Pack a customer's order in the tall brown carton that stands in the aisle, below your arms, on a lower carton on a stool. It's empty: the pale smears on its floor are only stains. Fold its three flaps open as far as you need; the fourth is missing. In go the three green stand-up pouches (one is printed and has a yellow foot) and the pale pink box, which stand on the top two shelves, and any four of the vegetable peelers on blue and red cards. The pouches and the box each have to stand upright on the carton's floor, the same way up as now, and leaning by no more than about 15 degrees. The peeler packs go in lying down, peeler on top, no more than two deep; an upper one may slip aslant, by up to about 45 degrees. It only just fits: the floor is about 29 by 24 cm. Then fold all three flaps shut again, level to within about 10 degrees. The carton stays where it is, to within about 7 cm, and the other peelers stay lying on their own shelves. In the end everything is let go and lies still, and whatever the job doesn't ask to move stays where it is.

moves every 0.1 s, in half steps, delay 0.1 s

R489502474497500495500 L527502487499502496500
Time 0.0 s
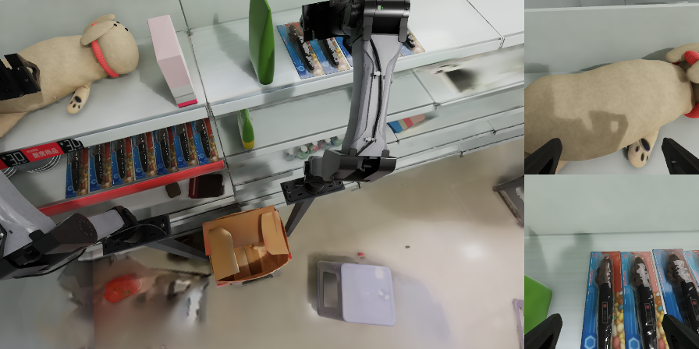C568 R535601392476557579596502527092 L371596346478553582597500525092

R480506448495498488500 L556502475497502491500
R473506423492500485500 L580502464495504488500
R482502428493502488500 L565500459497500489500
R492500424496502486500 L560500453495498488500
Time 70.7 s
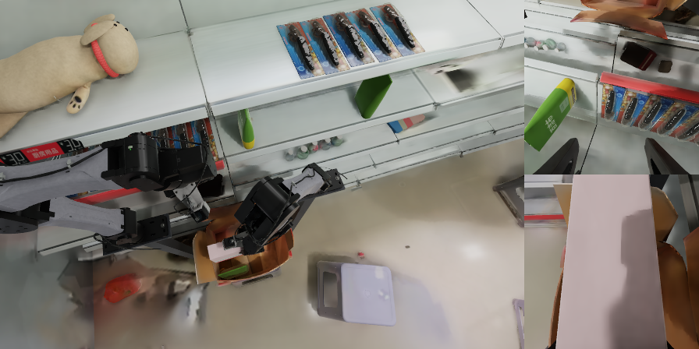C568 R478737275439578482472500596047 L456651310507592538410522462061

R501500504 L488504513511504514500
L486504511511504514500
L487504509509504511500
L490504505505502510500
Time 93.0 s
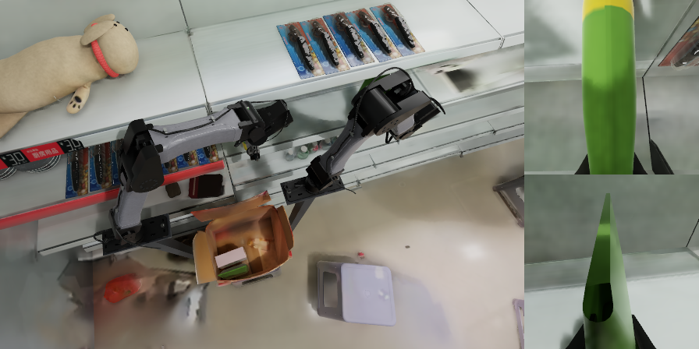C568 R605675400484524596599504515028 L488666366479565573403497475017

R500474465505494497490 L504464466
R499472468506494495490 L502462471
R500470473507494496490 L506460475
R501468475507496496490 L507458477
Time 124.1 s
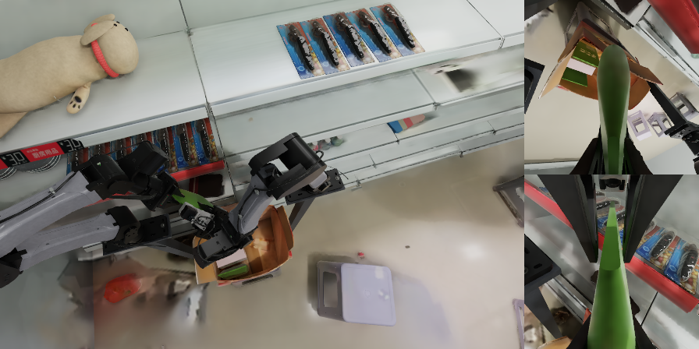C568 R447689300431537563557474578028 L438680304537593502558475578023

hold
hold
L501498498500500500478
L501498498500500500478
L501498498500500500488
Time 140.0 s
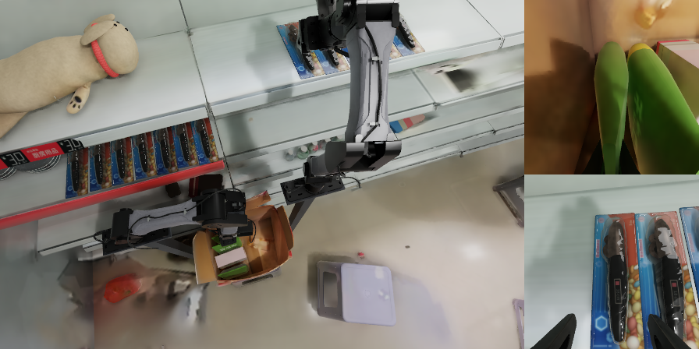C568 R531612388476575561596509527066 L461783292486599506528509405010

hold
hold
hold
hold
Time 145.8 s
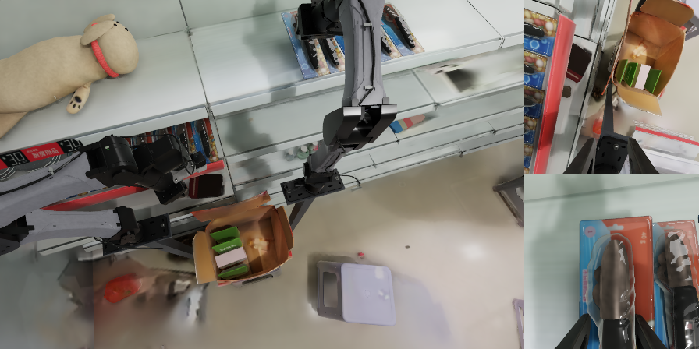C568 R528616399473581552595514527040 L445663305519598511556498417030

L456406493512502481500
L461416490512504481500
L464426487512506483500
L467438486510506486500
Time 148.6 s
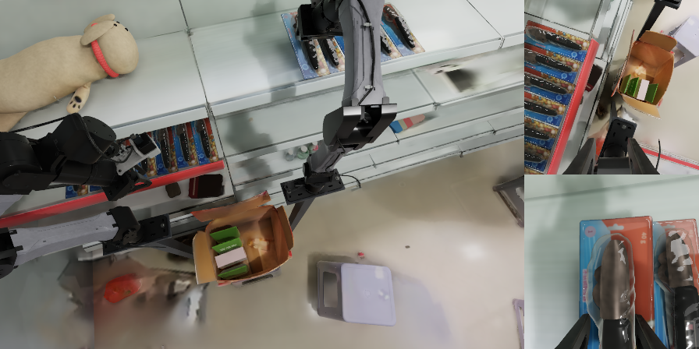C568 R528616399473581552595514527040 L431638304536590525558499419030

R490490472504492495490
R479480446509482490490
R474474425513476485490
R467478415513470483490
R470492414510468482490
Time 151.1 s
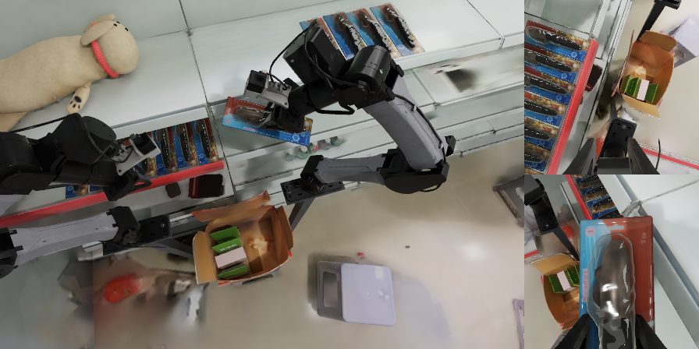C568 R501624332436576511509492599040 L431638304536590525558499419030

R472536469506472495490
R468544467506472493490
R471544466506472493490
R469548465507472492490
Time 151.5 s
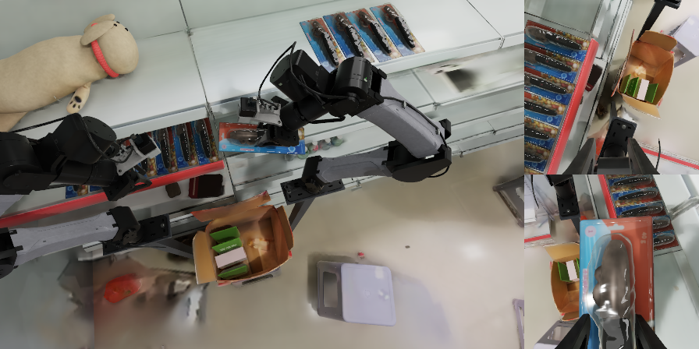C568 R497632325439579499489493599040 L431638304535590525558499419030

R466550467507472492490
R469554465507472492490
R467558463509472490490
R466560460509470490490
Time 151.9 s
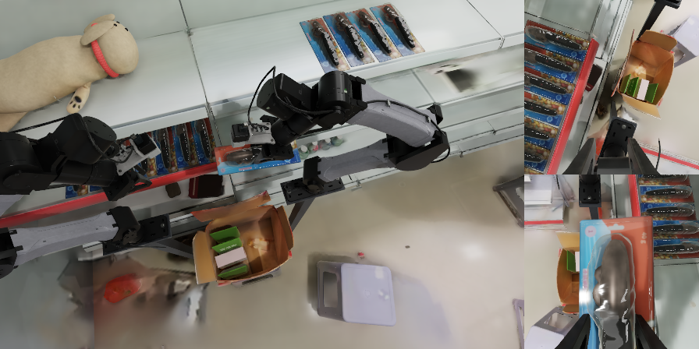C568 R495640319442581492475492597040 L431638304535590525558499419030

R466562460509470490490
R466568460510470488490
R467572459512470489490
R467572457511468491490
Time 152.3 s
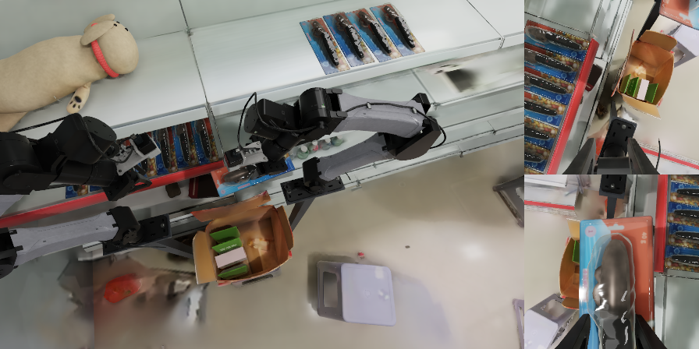C568 R491652310451585483456492590040 L431638304535590525558499419030

R471574458513470491490
R471574458513470491490
R474576455513468491490
R480552471509478497490
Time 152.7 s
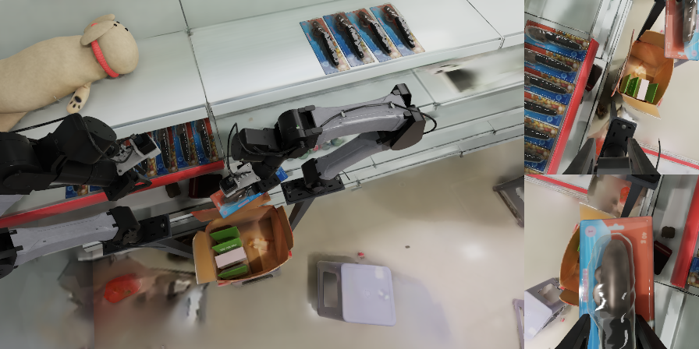C568 R489664303460589479441492580040 L431638304535590525558499419030

R483554472509478497490
R486560469510476495490
R487578459513468491490
R492564470511476491490
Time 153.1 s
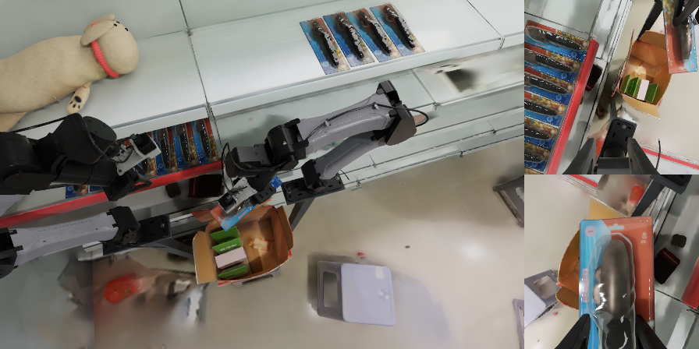C568 R487673297465591477431492571040 L431638304536590525558499419030

R494562473510476495490
R495564469510474495490
R501584461511468491490
R502568471511476491490
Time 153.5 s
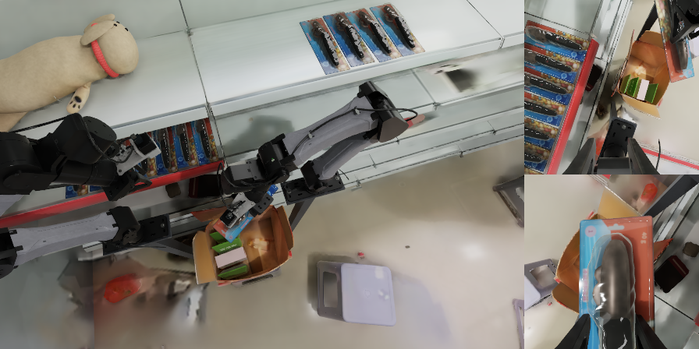C568 R487683292472593477421492561040 L431638304536590525558499419030

R506568475511476493490
R506570473508472494490
R516588469511468491490
R515572477509474490490
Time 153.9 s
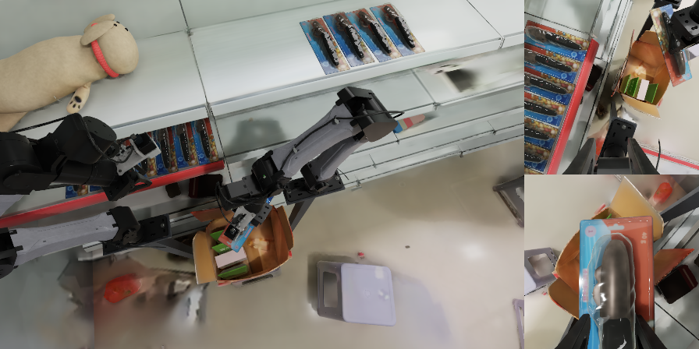C568 R488694288478595477414492550040 L431638304536590525558499419030

R515568477507474492490
R517572478506470493490
R528590475508466488490
R529572480508472488490
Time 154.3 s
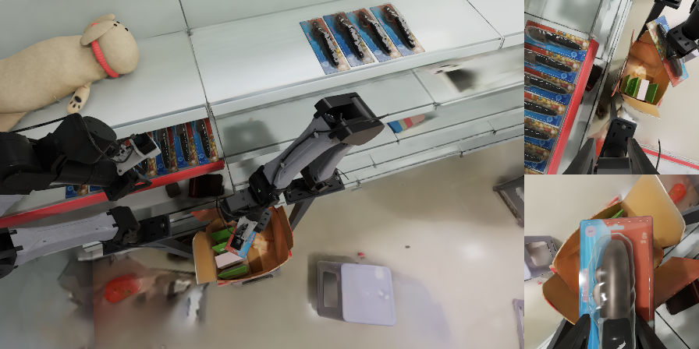C568 R490704285483596478408493538040 L431638304536590525558499419030

R527570479505472489490
R527572479503468490490
R539592482506464487490
R539572489506472487490
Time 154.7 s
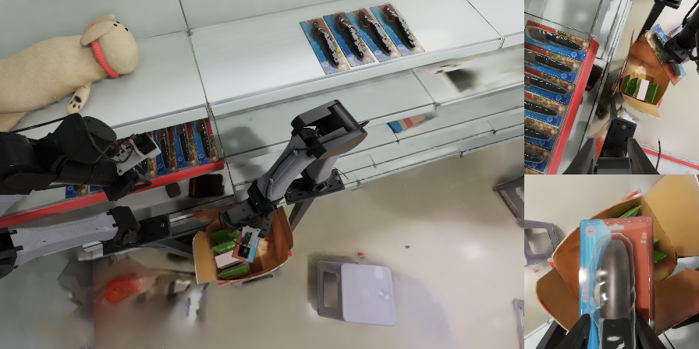C568 R493715282489597479403494525040 L431638304536590525558499419030

R536570490503470490490
R534574490503468490490
R543590494504464487490
R549598502506462487490
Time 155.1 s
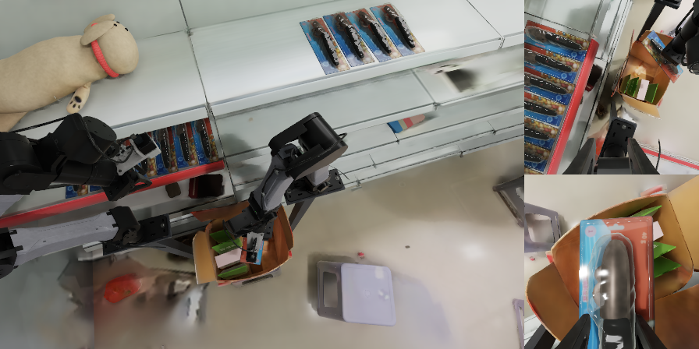C568 R496726281494598480401496511040 L431638304536590525558499419030

R546594506503462489490
R538580505502466492490
R534582506502470492490
R533586510504472493490
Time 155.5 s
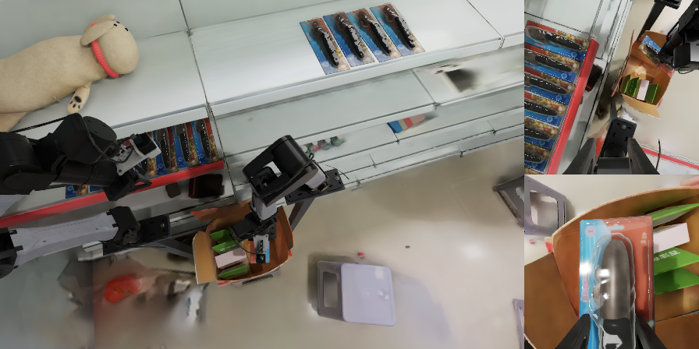C568 R500738282498598482400497496040 L431638304536590525558499419030

R531572509504478493490
R525576508506484493490
R513580500506490495490
R510568501506494495490
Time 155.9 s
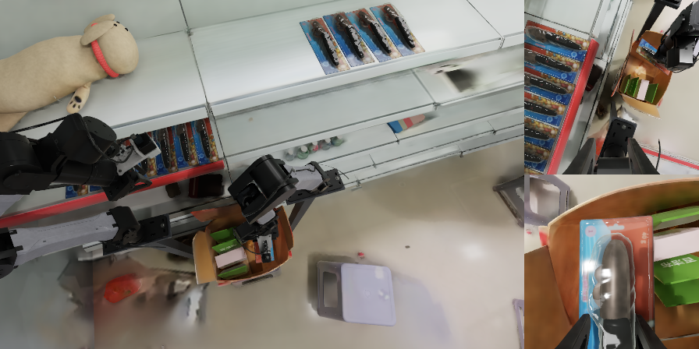C568 R502749283500599483401498488040 L431638304536590525558499419030

R513572504506496495490
R515578505506496495490
R519570508508496494490
R520576508506498493490
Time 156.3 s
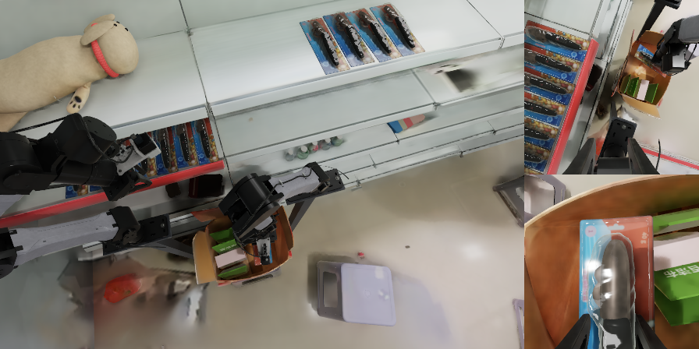C568 R501759282500599483401497487040 L431638304536590525558499419030

R520582508502498492490
R522572511505498491490
R526576512499498489490
R526580512495498490490
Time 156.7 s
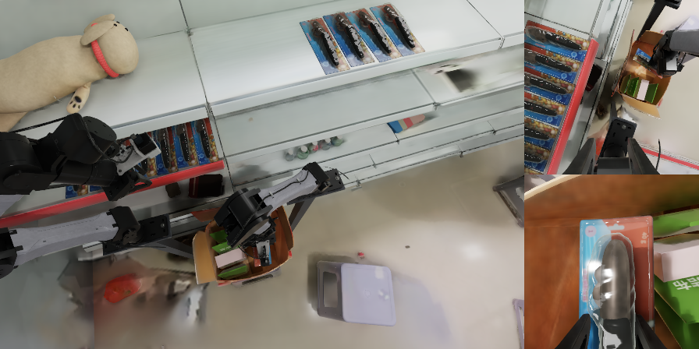C568 R500768281499598482401496486040 L431638304536590525558499419030

R529572513495498488490
R531576516489498486490
R527580514484500485490
R533570516488500484490
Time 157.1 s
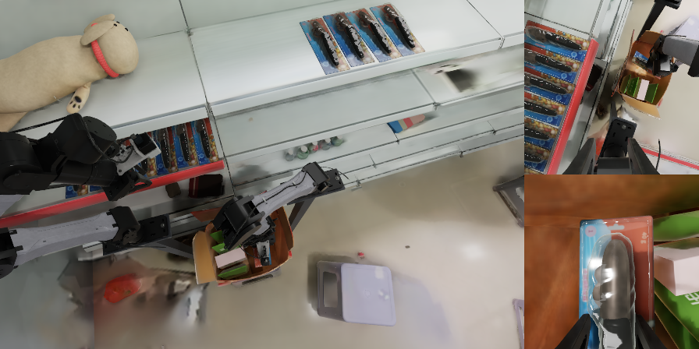C568 R500777281499598478401495486040 L431638304536590525558499419030

R537574515486498483490
R541574508484496483490
R550592513484496476490
R556598517487498473490
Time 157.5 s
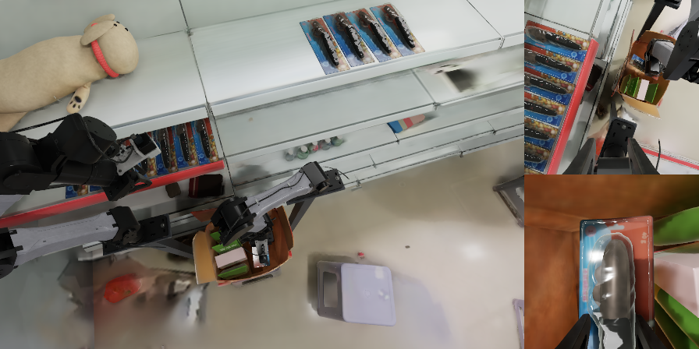C568 R498790281500595470401495487040 L431638304536590525558499419030

R562592515490498472490
R571590515490498470490
R580584520494498465490
R585578524496498463490
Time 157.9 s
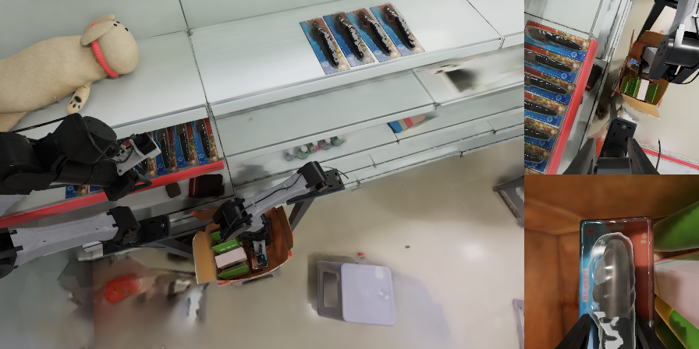C568 R497803280501593463401495487040 L431638304536590525558499419030

R585556524500500465490
R587548524502500465490
R587544524502500465490
R587546524502500465490
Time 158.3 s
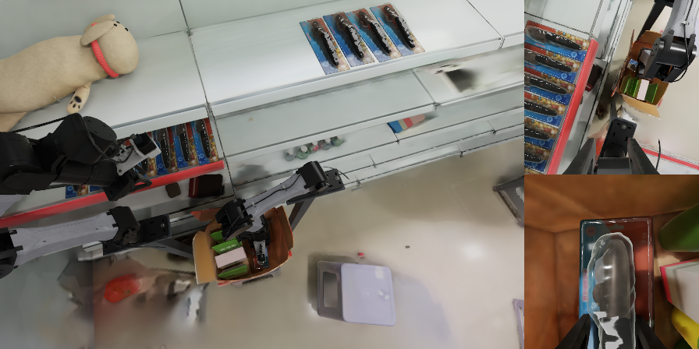C568 R499810281505592462401500486040 L431638304536590525558499419030

R584542525504500468490
R582536525504500468490
R584534527505500468490
R586536528505500468490
